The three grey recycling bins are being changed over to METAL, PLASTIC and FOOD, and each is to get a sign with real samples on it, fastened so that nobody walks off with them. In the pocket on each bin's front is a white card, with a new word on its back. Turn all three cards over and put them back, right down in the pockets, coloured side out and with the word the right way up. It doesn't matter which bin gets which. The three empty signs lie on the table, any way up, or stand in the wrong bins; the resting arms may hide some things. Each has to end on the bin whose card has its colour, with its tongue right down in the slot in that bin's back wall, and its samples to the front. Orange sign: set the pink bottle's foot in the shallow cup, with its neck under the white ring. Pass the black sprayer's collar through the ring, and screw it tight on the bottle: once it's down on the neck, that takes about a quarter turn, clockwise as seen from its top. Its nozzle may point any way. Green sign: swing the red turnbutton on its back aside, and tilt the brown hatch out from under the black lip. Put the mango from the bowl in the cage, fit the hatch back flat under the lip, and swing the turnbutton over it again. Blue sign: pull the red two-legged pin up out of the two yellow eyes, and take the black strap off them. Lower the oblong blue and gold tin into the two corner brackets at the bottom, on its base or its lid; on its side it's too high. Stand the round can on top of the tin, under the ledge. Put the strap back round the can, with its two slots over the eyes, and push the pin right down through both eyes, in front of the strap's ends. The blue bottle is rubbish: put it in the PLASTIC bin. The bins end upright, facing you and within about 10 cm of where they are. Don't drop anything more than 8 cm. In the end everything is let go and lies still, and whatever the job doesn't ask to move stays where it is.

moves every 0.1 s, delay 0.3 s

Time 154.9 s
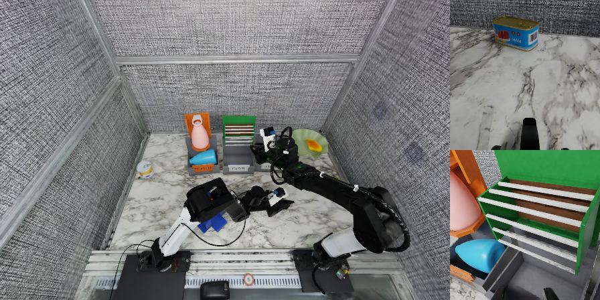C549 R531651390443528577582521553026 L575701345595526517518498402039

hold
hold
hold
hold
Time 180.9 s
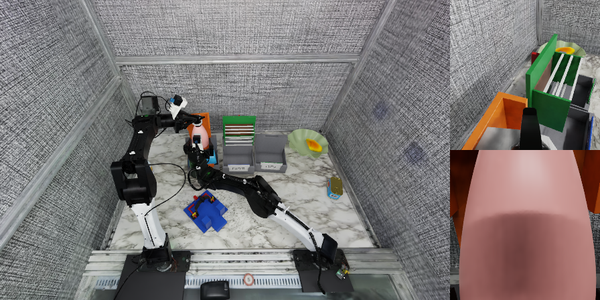C549 R467665415496494600600507504093 L473631413590525535535503407013

R500505506499500497500 L495516503493496503490
R501504505 L495516503493496503490
R501505505 L495516504493495503490
R501505505 L495516504493495503490
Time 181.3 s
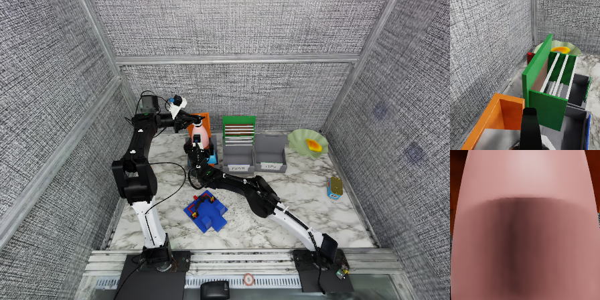C549 R467665416496495600600506504093 L473631412591525534534504406013

R501504504 L494516504493495503490
R501502503 L494516504493495503490
L495516504493495503490
R500498499 L494516504493495503490
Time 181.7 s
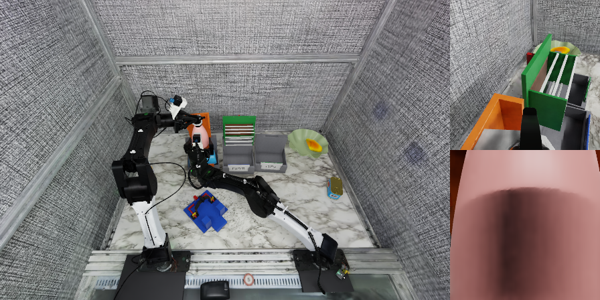C549 R467667417496495600600504504093 L473631412591525534534504406013

R499498499 L494516504493495503490
R500498499 L494516504493495503490
R500498499 L494516504492495503490
L495516504493495503490
L494516504493495503490
L494516504493495503490
R500498499 L495516504493495503490
L495516504493495503490
L494516504493495503490
L494516504493495503490
L494516504493495503490
R500499500500500500480 L494516504493495503490
R500499500500500500480 L495516504493495503490
R500499500500500500489 L495516504493495503490
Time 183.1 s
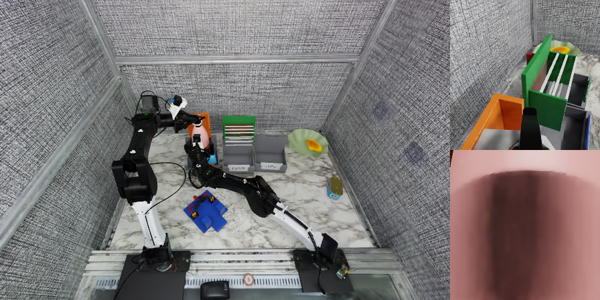C549 R468667417496496600600503504093 L473631412591525534534504406013

R500499500500499500492 L495516504493495503490
R500499500500500500492 L494516504493495503490
R500499500500500500492 L494516504493495503490
L494516504493495503490
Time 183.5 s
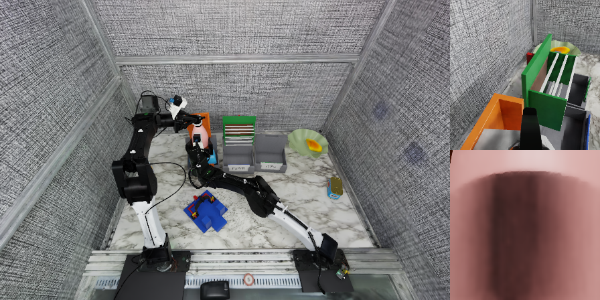C549 R468667417496496600600503504082 L473631412591525534534504406013

L494516504493495503490
L494516504493495503490
L494516504493495503490
L494516504493495503490
L494516504493495503490
L494516504493495503490
L494516504493495503490
R496496499501492501490 L494516504493495503490
R492493499502485502490 L494516504493495503490
R491494498502481501490 L494516504493495503490
R491494498502480501490 L495516505493495503490
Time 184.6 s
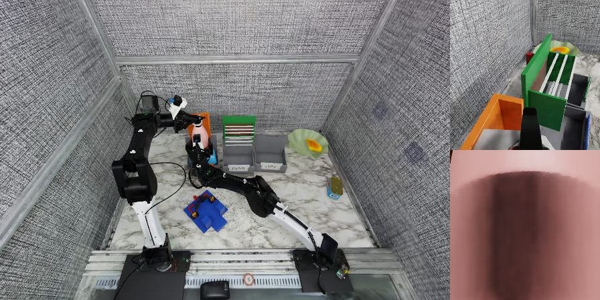C549 R468667417496495600600503504082 L473631412591525533534504406013

R492494498502479501490 L495516505493495503490
R492495497502479501490 L495516505493495503490
R492495497502479501490 L495516505493495503490
R492495497502479500490 L495516504493495503490
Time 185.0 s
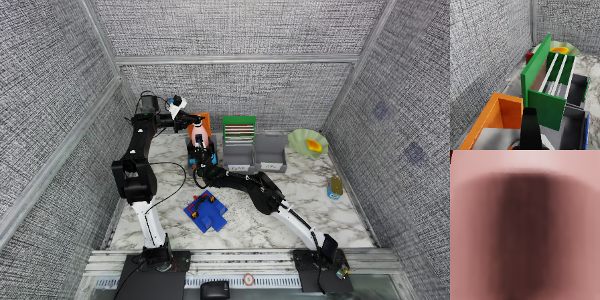C549 R467667416478496597597502522081 L473631412591525533534503406013

R492495496502479500490 L495516504493495503490
R492496496502478500490 L495516505493495503490
R492496495502478500490 L495516505493495503490
R492496495501478499490 L495516504493495503490
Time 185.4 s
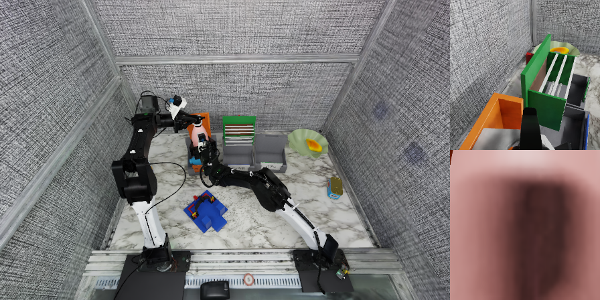C549 R467667416464496593593501536081 L473631412591525533534503406013

R493497494501478499490 L495516504493495503490
R500500500500500500490 L495516504493495503490
R500500500500500500490 L496516503494496503490
L496516503494496503490
